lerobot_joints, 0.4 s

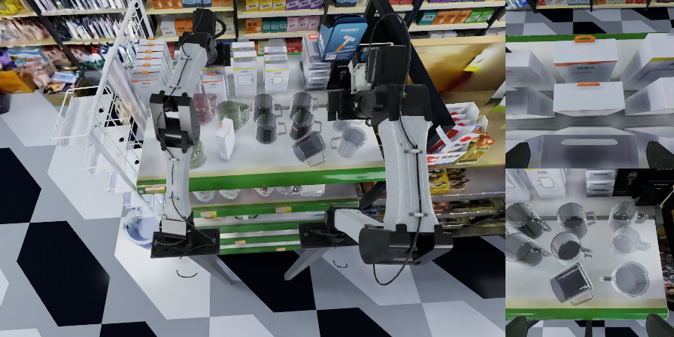R joints -5 61 80 -69 -4 -4, 260 -241 297, 64 1 -77, 1 -100 -1, 92. L joints -11 135 135 -48 -7 -7, 605 130 182, 67 -1 -74, -2 -100 0, 91. Camera -188 23 827, 47 -2 -88, -6 -100 -1
{"right_j1.pos": -4.9, "right_j2.pos": 61.2, "right_j3.pos": 79.8, "right_j4.pos": -68.9, "right_j5.pos": -3.5, "right_j6.pos": -3.7, "right_grip.pos": 100, "left_j1.pos": -11.0, "left_j2.pos": 135.1, "left_j3.pos": 134.7, "left_j4.pos": -48.2, "left_j5.pos": -6.5, "left_j6.pos": -7.2, "left_grip.pos": 98}

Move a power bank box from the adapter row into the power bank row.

{"right_j1.pos": -4.8, "right_j2.pos": 60.9, "right_j3.pos": 79.3, "right_j4.pos": -68.8, "right_j5.pos": -3.5, "right_j6.pos": -3.6, "right_grip.pos": 100, "left_j1.pos": -10.8, "left_j2.pos": 135.7, "left_j3.pos": 135.4, "left_j4.pos": -48.9, "left_j5.pos": -6.2, "left_j6.pos": -7.2, "left_grip.pos": 100}
